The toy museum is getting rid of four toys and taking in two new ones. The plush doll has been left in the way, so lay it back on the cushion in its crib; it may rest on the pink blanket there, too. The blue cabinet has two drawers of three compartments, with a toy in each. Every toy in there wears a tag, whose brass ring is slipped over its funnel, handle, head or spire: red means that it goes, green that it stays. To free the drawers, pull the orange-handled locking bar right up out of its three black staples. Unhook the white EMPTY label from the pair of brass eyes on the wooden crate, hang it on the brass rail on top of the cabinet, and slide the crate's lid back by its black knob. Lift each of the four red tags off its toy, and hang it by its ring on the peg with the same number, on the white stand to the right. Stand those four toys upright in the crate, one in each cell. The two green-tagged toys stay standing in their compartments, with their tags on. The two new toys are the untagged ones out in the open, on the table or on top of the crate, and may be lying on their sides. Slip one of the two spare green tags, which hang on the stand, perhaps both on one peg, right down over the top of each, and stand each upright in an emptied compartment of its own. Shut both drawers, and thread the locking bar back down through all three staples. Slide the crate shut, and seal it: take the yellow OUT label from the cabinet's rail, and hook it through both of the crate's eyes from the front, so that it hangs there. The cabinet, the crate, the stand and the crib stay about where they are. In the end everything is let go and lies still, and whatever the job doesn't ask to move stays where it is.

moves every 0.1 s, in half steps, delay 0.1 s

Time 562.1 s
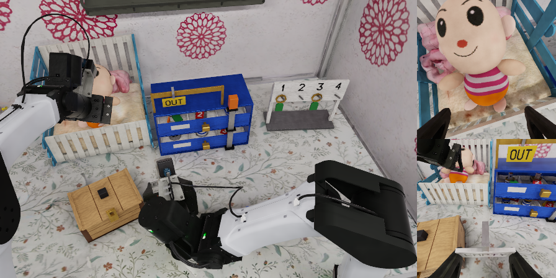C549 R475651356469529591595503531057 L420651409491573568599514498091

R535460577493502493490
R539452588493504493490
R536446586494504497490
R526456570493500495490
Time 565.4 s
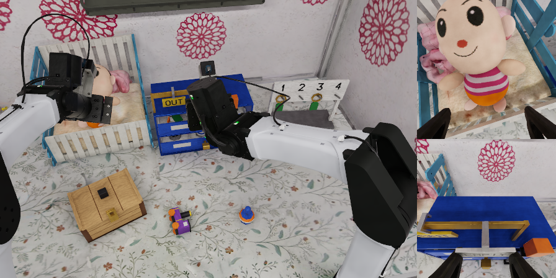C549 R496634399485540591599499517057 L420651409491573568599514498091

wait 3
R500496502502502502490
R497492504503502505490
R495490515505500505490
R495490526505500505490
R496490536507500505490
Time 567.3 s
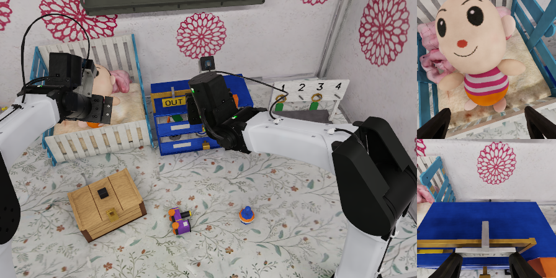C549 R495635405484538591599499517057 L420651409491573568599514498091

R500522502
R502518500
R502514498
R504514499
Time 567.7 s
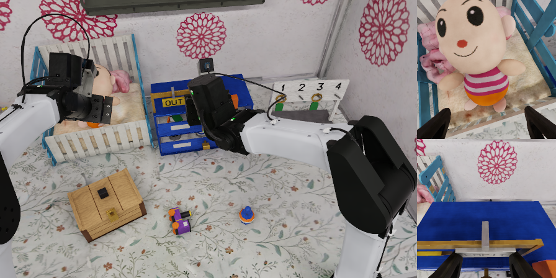C549 R495636406484538591599500517057 L420651409491573568599514498091

R504514499
R502512498
R500506500
hold
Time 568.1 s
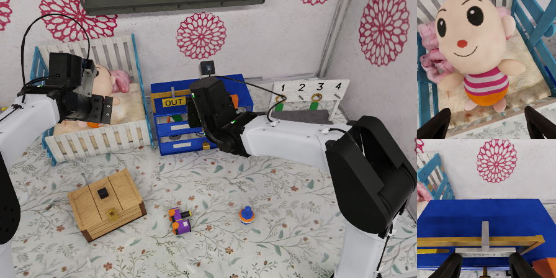C549 R495638406484538591599500517057 L420651409491573568599514498091

hold
R500504498
R500504498
hold
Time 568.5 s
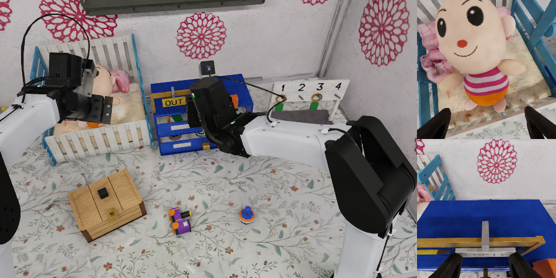C549 R495638406484537591599500517057 L420651409491573568599514498091

hold
hold
R500500500500498498516
R500500500500500498516
R500500500500500500512
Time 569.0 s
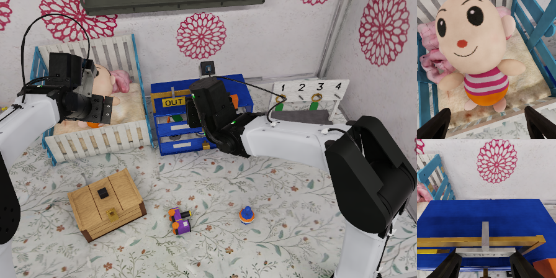C549 R495638406484538591599500517065 L420651409491573568599514498091

hold
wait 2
R507478463
R511454425501502504500
R543446420506506503476
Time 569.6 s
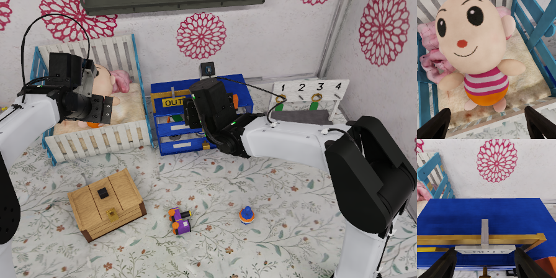C549 R496639404484539591598499517071 L420651409491573568599514498091

R564428428511506506476
R575438454513510504487
R584468474511506504500
R586486487509502504500
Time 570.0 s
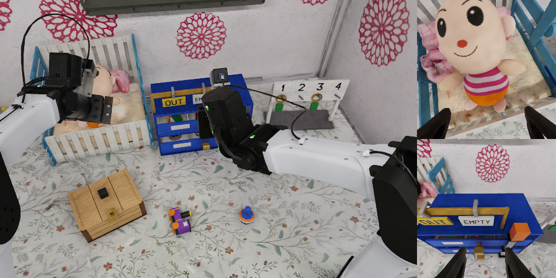C549 R503633393484536592599500517048 L420651409491573568599514498091

R583492492509498504500
R558478494511494508500
R519468507511492508500
R495468519511492508500
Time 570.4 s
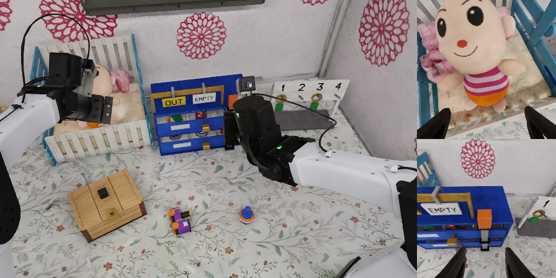C549 R517636392486535592599499515048 L420651409491573568599514498091

R486472524509494506500
R486476522507496505500
R489478518506498503500
R491476517507498505500
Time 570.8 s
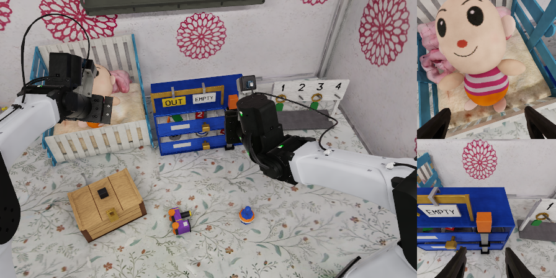C549 R516637394484535592599499517048 L420651409491573568599514498091

R493478517505498505500
R495482517506500503500
R495484517
R495480517506500503500
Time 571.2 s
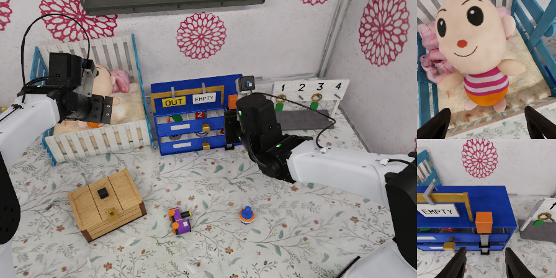C549 R516639395484536592598499517048 L420651409491573568599514498091

R495474515507500505500
R496470511507500505500
R494468509507498505500
R494468509507498505500
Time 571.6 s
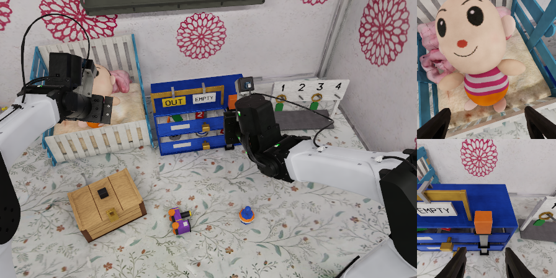C549 R516640396485537592599499517048 L420651409491573568599514498091

R494468509507498505500
R494468509507500505500
R497472508507500505500
R497480506
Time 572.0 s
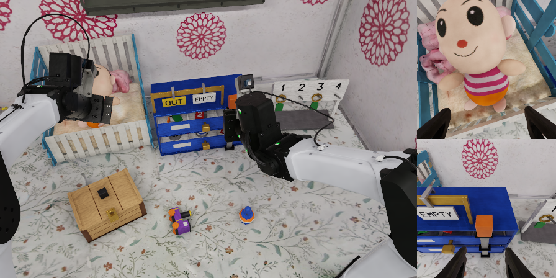C549 R516638397484535592598500518048 L420651409491573568599514498091

R500490502
R500494500
R500496500
R500496498
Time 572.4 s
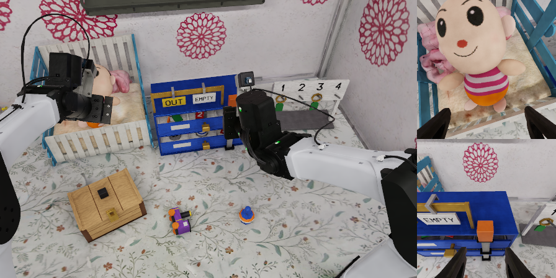C549 R515637397483533593598501518048 L420651409491573568599514498091

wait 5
R497484504502500500500
R495468507506500503500
R492476521
R493494529
R495512528
R493532527494498497500
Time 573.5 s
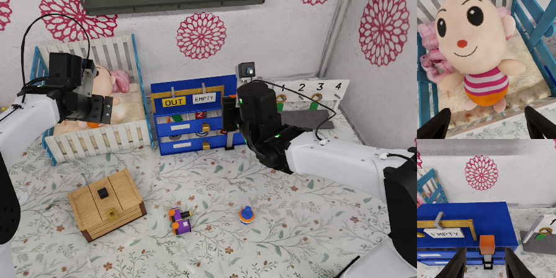C549 R514631400483529594598503517048 L420651409491573568599514498091

R494540521492498497500
R495534519492498497500
R495532515494498497500
R496530513494500497500
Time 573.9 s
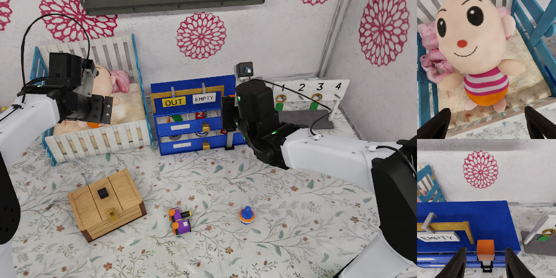C549 R514634403483531593598502518048 L420651409491573568599514498091

R496534511495500495500
R498538514493500495500
R498534512495500495500
R498526510
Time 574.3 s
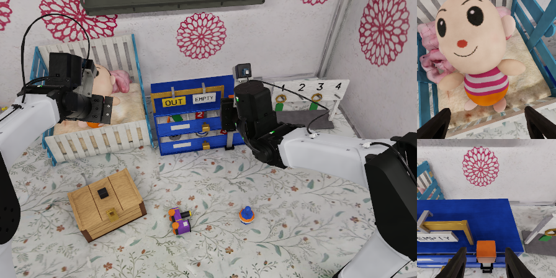C549 R514636404483533593598501518048 L420651409491573568599514498091

R497520506
R497518506
R497518506
R497520506
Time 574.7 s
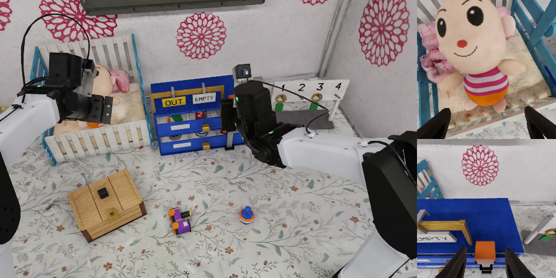C549 R514637404483533593598501518048 L420651409491573568599514498091

R499518504
R500512502
hold
hold
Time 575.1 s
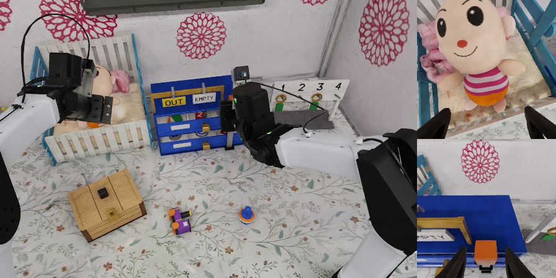C549 R514639405483534593598500518048 L420651409491573568599514498091

hold
hold
R502502500498500500462
R500502500498500500462
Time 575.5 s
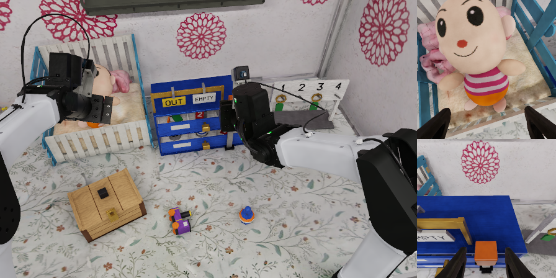C549 R514639405483534593598500518039 L420651409491573568599514498091

R500502500498500500480
R500502500498500500489
R500502500498500500489
R500502500498500500489
R503494494
R506488491
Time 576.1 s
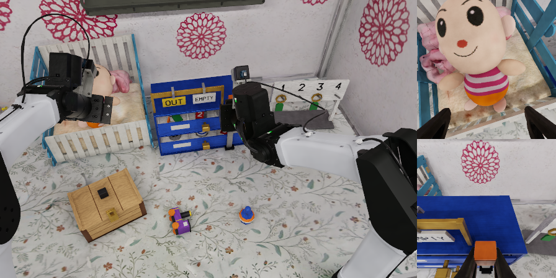C549 R514639405483534592598500518022 L420651409491573568599514498091

R508472489
R508456489
R508438487
R509426485
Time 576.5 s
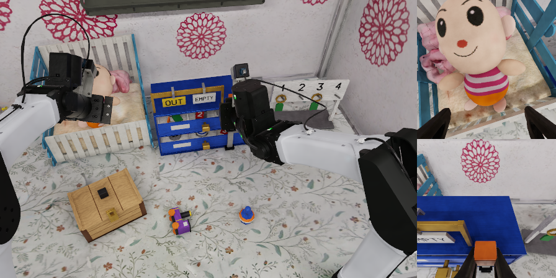C549 R514638405483536592598500518022 L420651409491573568599514498091

R509420485504500501490
R509420485
R509424485
R509424485
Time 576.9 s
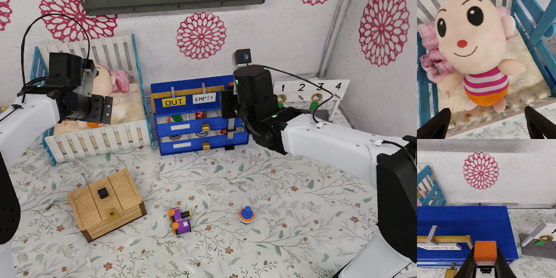C549 R514627405483535592598500518022 L420651409491573568599514498091

R511424486
R511422486
R511424486
R511426486
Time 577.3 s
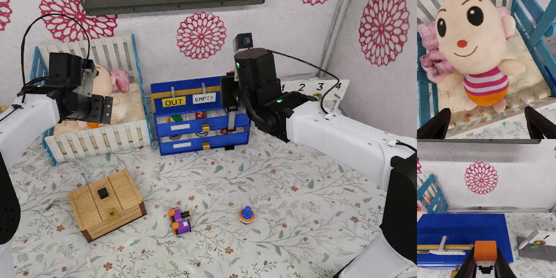C549 R514619405483536592598500518022 L420651409491573568599514498091

R508436487500502498490
R506444491
R506442491
R506444491
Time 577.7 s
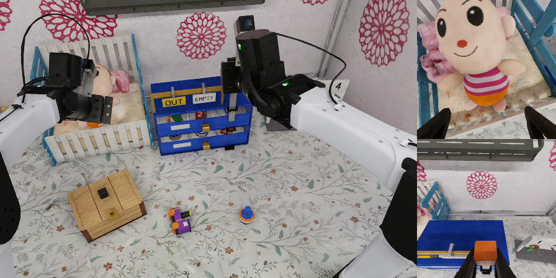C549 R514610405483535592598500518022 L420651409491573568599514498091

R506444491
R505446493
R503444496500502498490
R500438500502502500490
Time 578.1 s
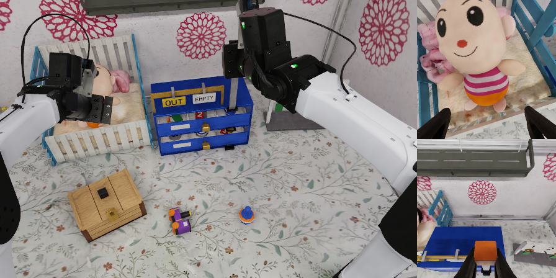C549 R514599405483534592598501518022 L420651409491573568599514498091

R500458500
R503480496
R503504494
R503508496
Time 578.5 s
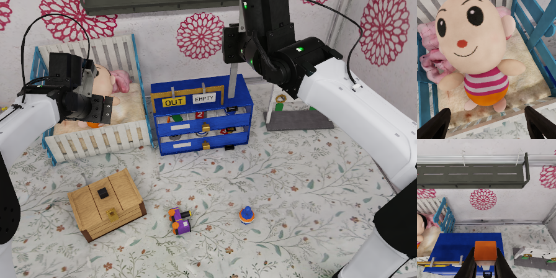C549 R514592405482533593598501518022 L420651409491573568599514498091

R503504496
hold
hold
hold
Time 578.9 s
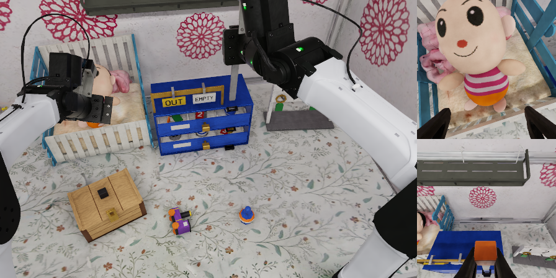C549 R514593405483534593598501518022 L420651409491573568599514498091

hold
hold
hold
hold
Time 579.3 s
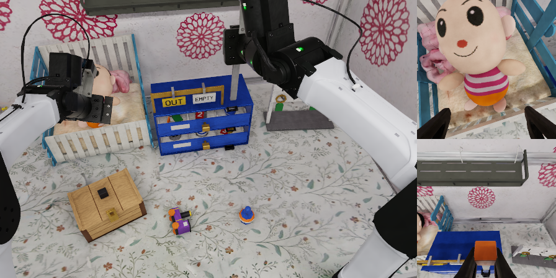C549 R514593405484533593599500517022 L420651409491573568599514498091

hold
R521516485489500494490
R544530471478500486490
R542530467476498486490
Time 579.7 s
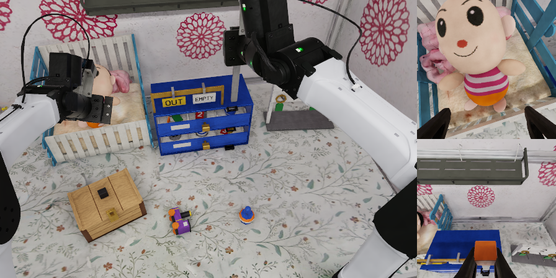C549 R515595405485536592599499517022 L420651409491573568599514498091

R546544468470498485490
R539556472467496482490
R532554477470496485490
R537558474466496484490
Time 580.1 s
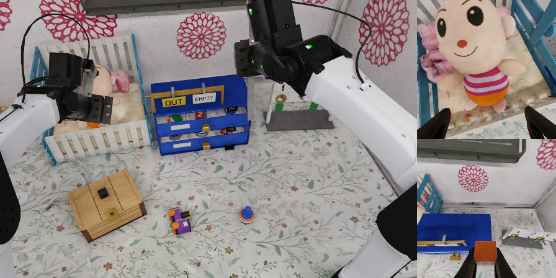C549 R523604401491552585598492516022 L420651409491573568599514498091

R539564472462496483490
R537558474464496484490
R537564472462496485490
R540570470458496484490
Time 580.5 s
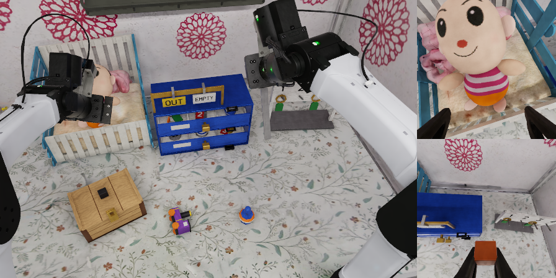C549 R529612398496565576598487516022 L420651409491573568599514498091

R535564474462496487490
R536570470459496489490
R533574465459496491490
R533572465459496491490
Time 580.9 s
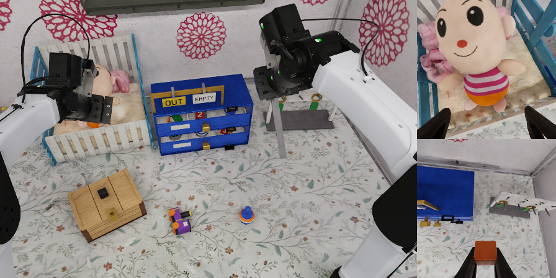C549 R535621395501576565597484518022 L420651409491573568599514498091

R537582462455498490490
R540592458449498491490
R538588458451498491490
R541588454450498493490
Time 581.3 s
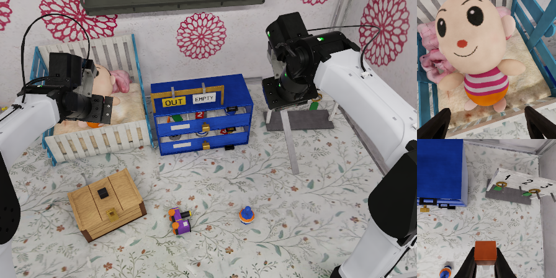C549 R543632392506587549597483519022 L420651409491573568599514498091

R542588448448498495490
R535578451452498496490
R537582450448498497490
R536584447446498496490
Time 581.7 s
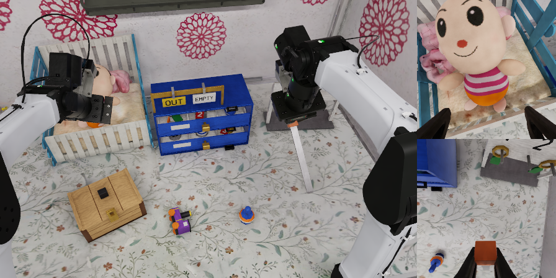C549 R549642388509594532597484521022 L420651409491573568599514498091

R533576449449500499490
R534578443447500501490
R533578439443500502490
R527566442451500501490
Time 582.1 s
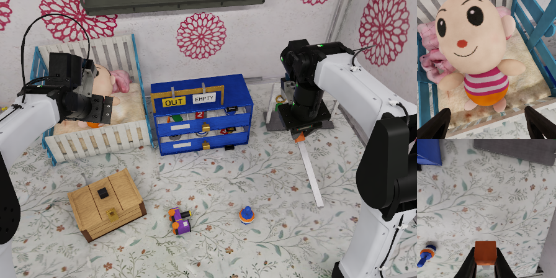C549 R555652385510599513597487521022 L420651409491573568599514498091

R529570440447502503490
R529572438444502506490
R524562443448502505490
R526560448450504507490
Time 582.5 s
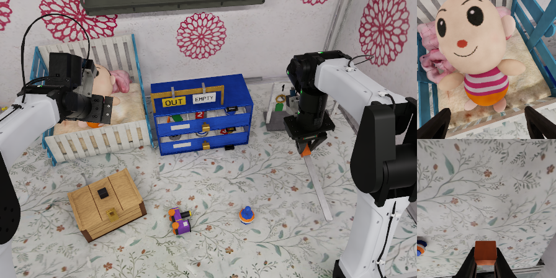C549 R560662382510599497597490521022 L420651409491573568599514498091

R521548453454502506490
R518542456458502509490
R515532460462502507490
R504522464472502507490
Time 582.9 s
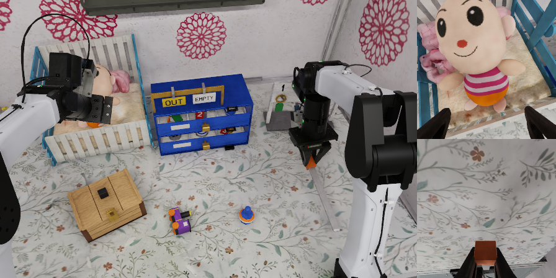C549 R565672379509597480598495519022 L420651409491573568599514498091

R498516467479500506490
R494514466481500507490
R494520466481500505490
R494524464479500504490
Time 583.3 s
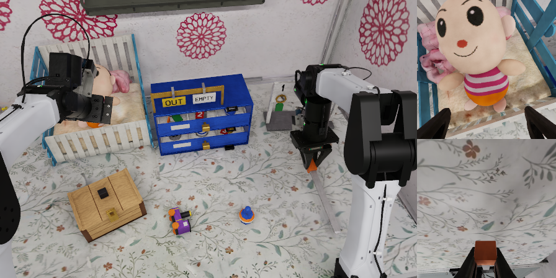C549 R565673379509597478598495519022 L420651409491573568599514498091

R496520467481500505490
R495520469481500505490
R495520469481500505490
R495518469481500505490
